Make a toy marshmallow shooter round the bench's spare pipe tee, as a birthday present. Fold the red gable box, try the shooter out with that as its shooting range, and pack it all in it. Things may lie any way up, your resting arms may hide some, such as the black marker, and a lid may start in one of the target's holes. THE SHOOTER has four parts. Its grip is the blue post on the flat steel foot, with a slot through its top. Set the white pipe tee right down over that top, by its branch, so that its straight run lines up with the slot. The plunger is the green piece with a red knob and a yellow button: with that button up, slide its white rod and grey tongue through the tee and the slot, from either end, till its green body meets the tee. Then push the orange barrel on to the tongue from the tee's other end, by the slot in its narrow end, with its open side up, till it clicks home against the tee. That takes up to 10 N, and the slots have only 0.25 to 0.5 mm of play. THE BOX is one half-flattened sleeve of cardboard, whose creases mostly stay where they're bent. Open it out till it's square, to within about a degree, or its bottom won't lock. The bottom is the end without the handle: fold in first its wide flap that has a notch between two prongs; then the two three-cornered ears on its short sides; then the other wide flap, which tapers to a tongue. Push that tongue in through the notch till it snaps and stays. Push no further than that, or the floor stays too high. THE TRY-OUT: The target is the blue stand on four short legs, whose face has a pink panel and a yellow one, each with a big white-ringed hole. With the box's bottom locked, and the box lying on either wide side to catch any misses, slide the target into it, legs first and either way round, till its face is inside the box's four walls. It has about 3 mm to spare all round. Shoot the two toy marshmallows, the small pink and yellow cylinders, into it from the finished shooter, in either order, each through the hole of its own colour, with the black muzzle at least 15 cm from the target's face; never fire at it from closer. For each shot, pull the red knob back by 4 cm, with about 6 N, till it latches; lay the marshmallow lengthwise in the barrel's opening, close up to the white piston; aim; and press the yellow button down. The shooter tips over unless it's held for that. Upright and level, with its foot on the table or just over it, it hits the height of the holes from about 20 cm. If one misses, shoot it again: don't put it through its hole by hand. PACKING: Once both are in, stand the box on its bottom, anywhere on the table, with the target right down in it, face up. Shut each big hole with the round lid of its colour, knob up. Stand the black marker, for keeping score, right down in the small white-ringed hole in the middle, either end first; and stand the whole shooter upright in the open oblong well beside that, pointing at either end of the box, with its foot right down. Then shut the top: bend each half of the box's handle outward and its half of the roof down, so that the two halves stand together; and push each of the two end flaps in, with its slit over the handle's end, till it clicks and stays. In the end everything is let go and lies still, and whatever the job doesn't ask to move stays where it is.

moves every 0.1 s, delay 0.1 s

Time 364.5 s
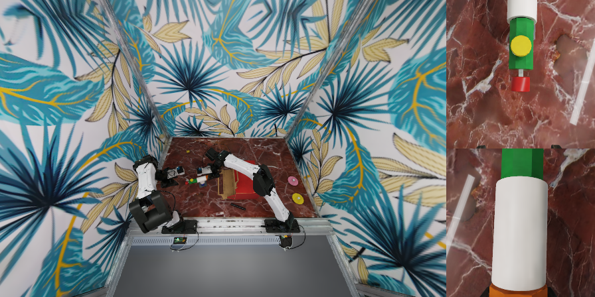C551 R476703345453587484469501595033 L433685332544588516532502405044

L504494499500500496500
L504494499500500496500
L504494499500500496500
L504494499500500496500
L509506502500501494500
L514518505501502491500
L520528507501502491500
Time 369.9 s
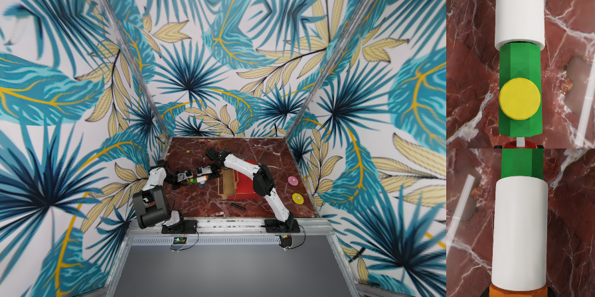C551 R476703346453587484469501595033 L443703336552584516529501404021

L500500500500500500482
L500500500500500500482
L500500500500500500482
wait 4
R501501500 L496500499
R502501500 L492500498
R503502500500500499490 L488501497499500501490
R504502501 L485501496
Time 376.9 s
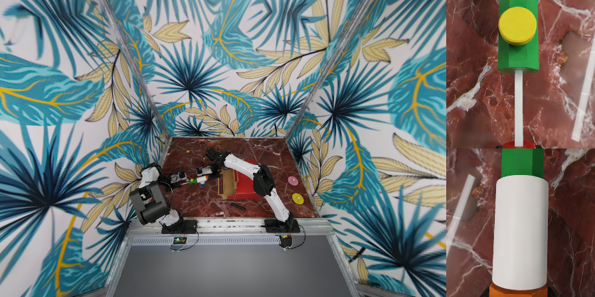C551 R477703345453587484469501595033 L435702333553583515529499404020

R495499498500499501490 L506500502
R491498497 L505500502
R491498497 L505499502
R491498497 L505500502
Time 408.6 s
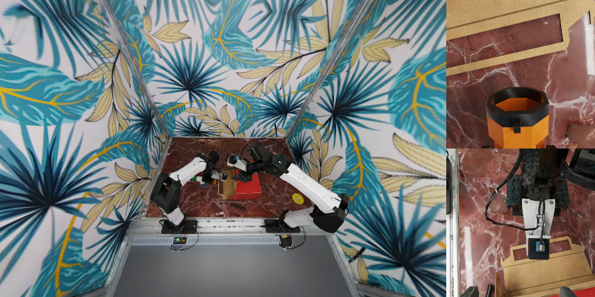C551 R515652327431571511516500599056 L484701339512599498482500402037

L501466500
L500462500
L498472497
L498483495
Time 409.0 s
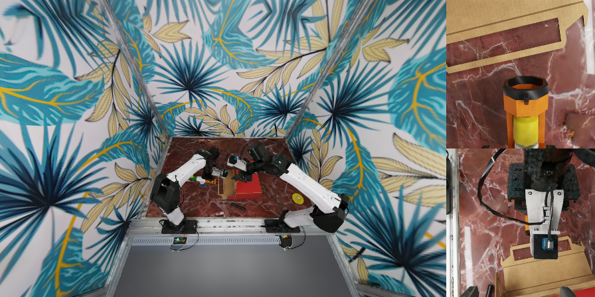C551 R515652327431571511516500599056 L485693341513599498482501402037

L497493494
L499494496
L500494498
L501494499
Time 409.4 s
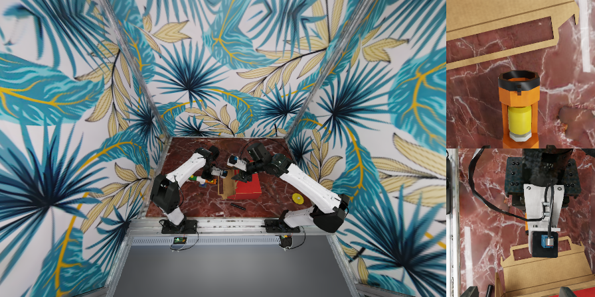C551 R515652327431571511516500599056 L484691340512599496482499402037

L500494500
L501494500
L501494500
L501494500
L501494500
L501494500
L501494500
L501494501
L491486502502499497500
L480477503503497496500
L467477503504494493495
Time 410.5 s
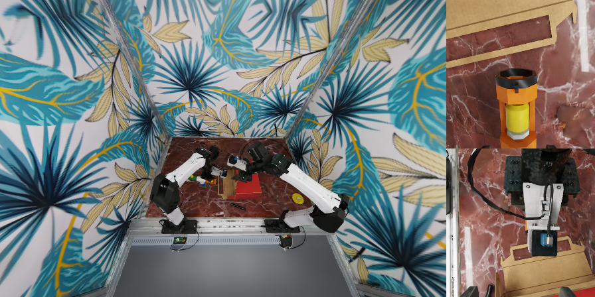C551 R515652327431571511516500599056 L483690339512599496483498401037

L461481501505492491495
L463489498504493490490
L469497494503491488490
L476499496504489485491
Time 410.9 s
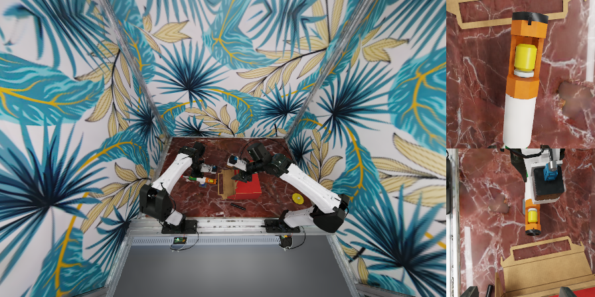C551 R515652327431571511516500599056 L469684341520598504496504400027

L482498498506486483495
L487496500508485482500
L491495502509485481500
L492496502508484480500
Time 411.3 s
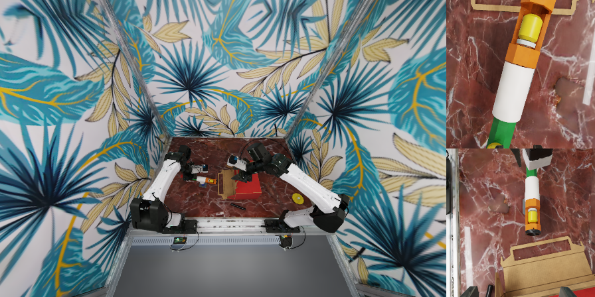C551 R515652327431571511516500599056 L461683338532594512514507401020

R489510503500500498500 L494495504508484481495
R479520507500501496500 L496495504507486483495
R470528512500501495500 L497495505507487484495
R479521514501503497500 L500496505505492488500
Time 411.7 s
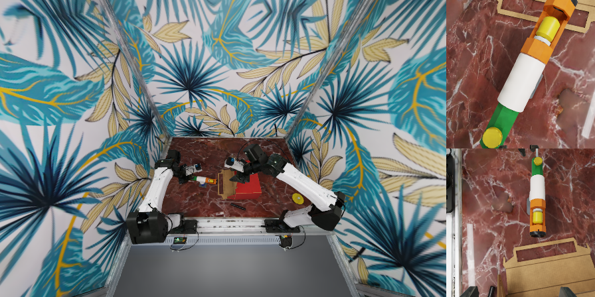C551 R511656327433573508514502599056 L456682338543587524533510406015

R479518517502504497500 L499497504505491489500
R477516517503505497500 L497497504505490488500
R469520518503504497500 L493497503506488487500
R476512517503504498500 L496496504505491490500
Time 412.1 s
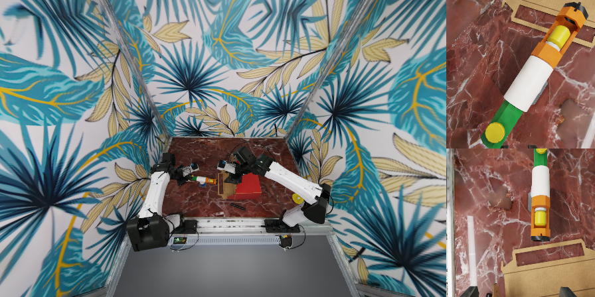C551 R504666329438578505513504599056 L454682338548582532544509411013

R476507520504505500500 L498496504506492490495
R473504521505505500500 L497496504506491489495
R465509522505504499500 L493497503506488487500
R463517521504504497500 L492495503506487486500
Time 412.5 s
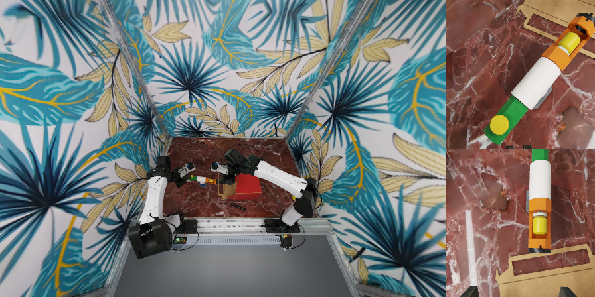C551 R497674331442581505514504599056 L452681338551576540554508416007

R465520521503505497500 L493495504507488486500
R468517521504505497500 L494495504507489487500
R476507519504505499500 L497495504506492490500
R478503518504504500500 L497495504506493491495
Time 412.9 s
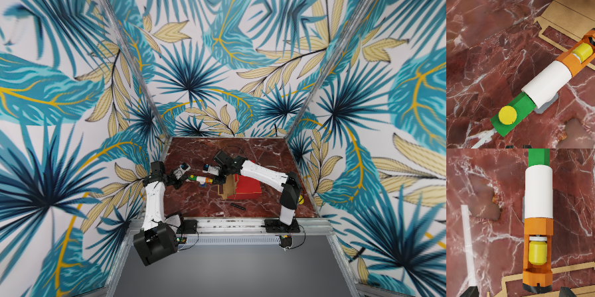C551 R487684335448585504515504599056 L448681337552569550566505425007

R481501516504504500500 L497495504505494491495
R481502515504504500500 L497497504505494492500
R484504512503503500500 L498497504504495493500
R487503511503503500500 L498497503504496494500
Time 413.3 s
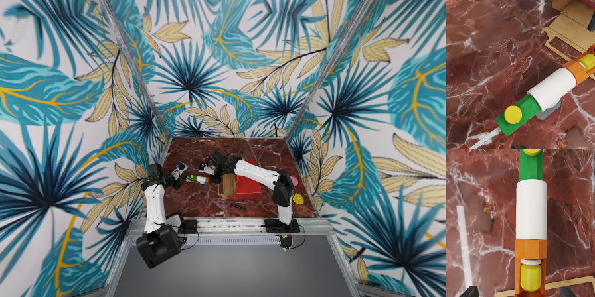C551 R482688337450586505515503599056 L447680337553564556571502430000

R488500512503503500500 L498497503504497495500
R488497512503503500500 L498498503504497495500
R489497511503503500500 L499499503504498496500
R491500509503503500500 L499499503504498496500
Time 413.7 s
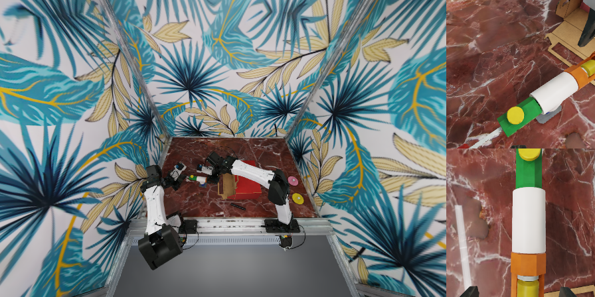C551 R479690338450587506515502599056 L446679337553561559574500433000

R493501508502503499500 L499498503504498496500
R494500508502503499500 L499498503503498497500
R495497508502503500500 L499499503503499498500
R497495507502503500500 L500499503503500498500
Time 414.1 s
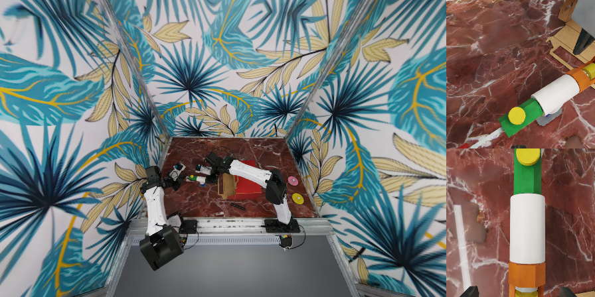C551 R477691339451587506515502599056 L445679337553559560575499434000

R498494506502503500500 L500499503503500498500
R498494507503503500500 L500500502
R498495507503503500500 L500500502
R497495507503503501500 L500500502
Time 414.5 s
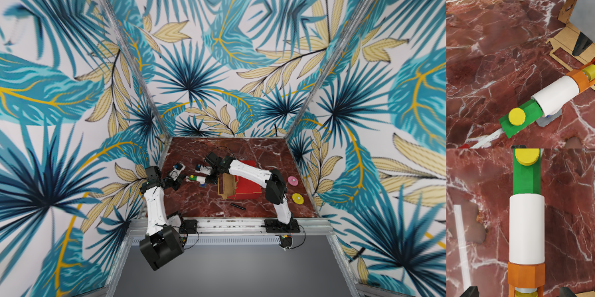C551 R477691339451587506516502599056 L445679338553559561575499434000

R497495506502503501500 L500500502
R497495506502503501500 L500500502
R497495506502503501500 L500500502
R497495506502503501500 L500500502
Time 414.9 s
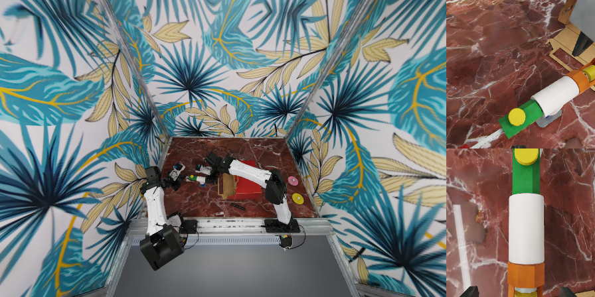C551 R477692339451587506516502599056 L445679338554558561575499434000

R497495506502503501500 L500500502
R497495506502502501500
R497503506
R497511506503500501500
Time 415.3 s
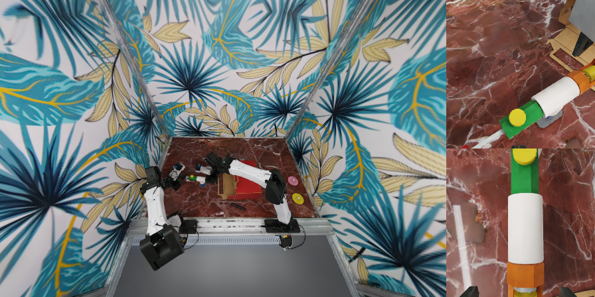C551 R477692339452587506517502599056 L445679338554558561575499434000

R497518506
R499523505
R499519505502499500500
R497515506
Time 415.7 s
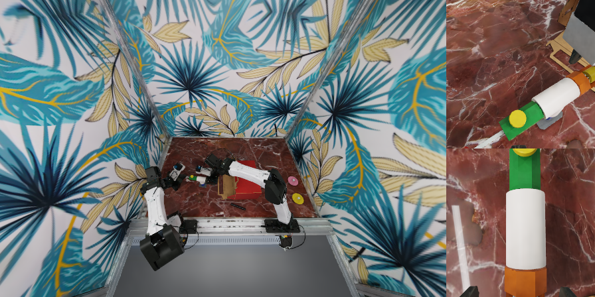C551 R477696339451587507517502599056 L446679338554557562575499434000

R497514506
R498514505
R500512505
R500512504
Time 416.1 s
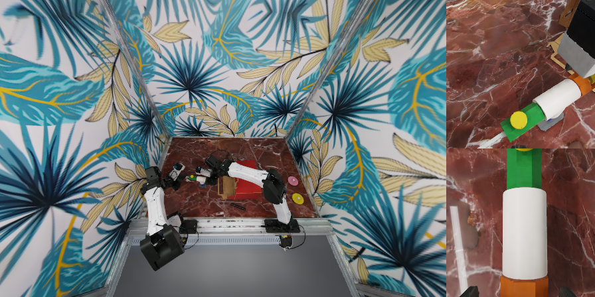C551 R476699340451587507516501599056 L446679338554557562575500434000

R500512505
R500514504
R500512504
R501510504
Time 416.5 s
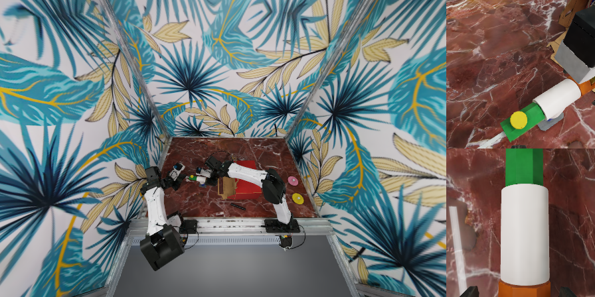C551 R476701340450587507516501599056 L446679338554557562575500434000

R500506505
R501505504
R501505504
R501505504
R501505504
R501505504
R501505504
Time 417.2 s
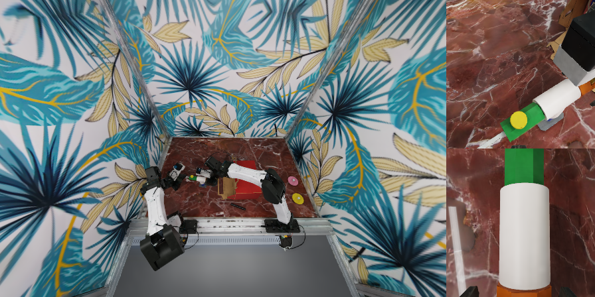C551 R476702340450586507516501599056 L446679338554557562575500434000

R502505503
R502503503
R502501502
R501501503
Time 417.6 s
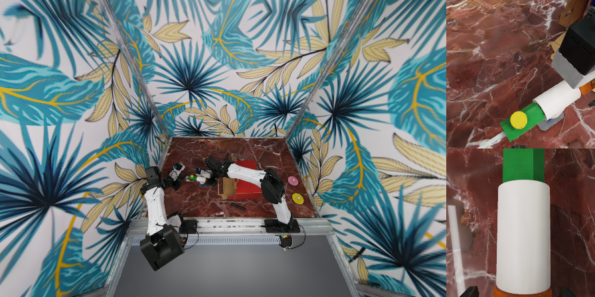C551 R476703340450587507515501599056 L446679338554557562575500434000

R502501502
R502500502
R502501502
R501500503
R501500503
R501500502
R501500502
R501499503
R501500502500501499460
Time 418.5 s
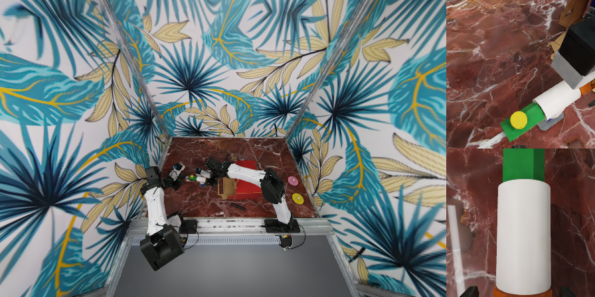C551 R476703340450587507515501599056 L446679338554557562575500434000

R501500503500501500460
R501499503500501500463
R501499502500501500469
R501499502500501500468
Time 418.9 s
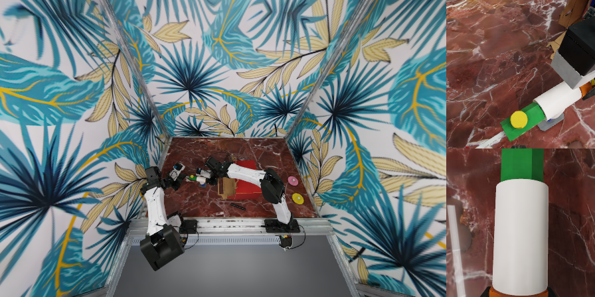C551 R476703340451587507515500599033 L446679338554557562575500434000

R501499502500501500468
R501499502
R501499502
R501499502
R501499502
hold
R501499500500502500490 L505505506
R501498499500504500490 L510510512
R501498499500504500490 L513513517
R501498501501503500490 L510511521501498502500
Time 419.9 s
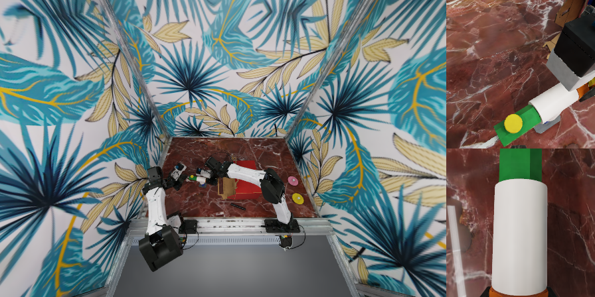C551 R476704340451587507516501599033 L448681339556557560574497433000

R501497500 L503506521503496503500
R501497500 L500506519503496503500
R501497500 L499507517502496502500
R501497500 L500507515502497502500
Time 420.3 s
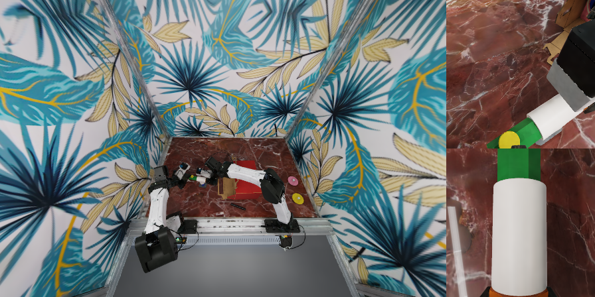C551 R476704340451587508517501599033 L452684342556557560575497433000

R501497500 L500506514502498502500
R501497500 L499506511502498502500
R502497499 L498507509502499502500
R502497499 L498509508502499502500
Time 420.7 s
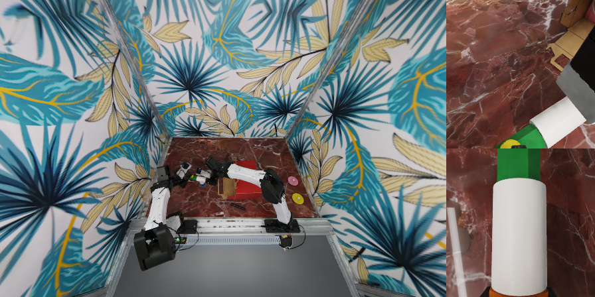C551 R476704340450586508518501598033 L452687344555557561575497434000

R502497499 L498507507502499502500
R502497499 L498504507502499502500
R502497499 L498500507503499502500
R502498499 L499499506502499502500
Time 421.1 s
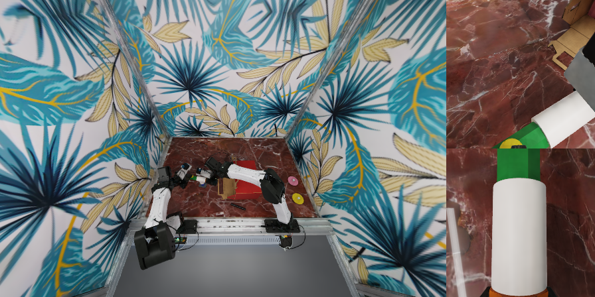C551 R476704340450586509518500598033 L452689344555557561576497435000

R502498499 L499500505
R502498499 L499500505
R502498499 L499500505502500502500
R502498499 L499500505502500502500
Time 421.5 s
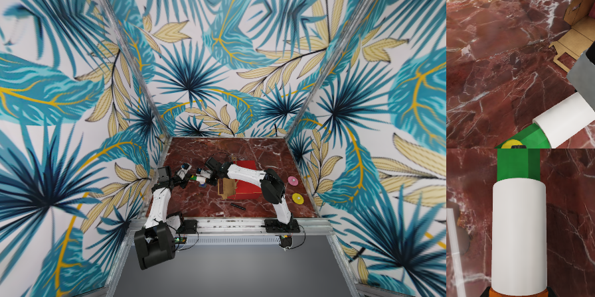C551 R476704340450586509518500598033 L452689345555557561576497435000

R501498499 L499500505502500502500
R501498499 L499500505
R501498500 L499500505
R501498499 L499500504
R501498499 L499500503
R501498499
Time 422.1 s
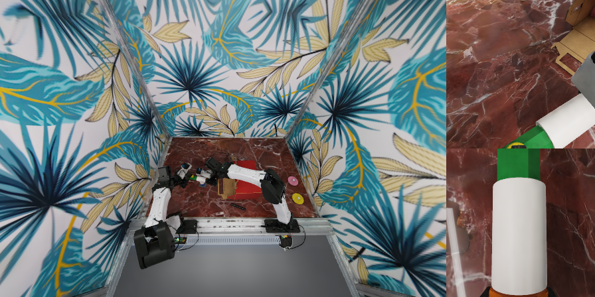C551 R476704340451586509518500598033 L452689346554557562576499435000

R501498499
R501498499
R501498499
hold
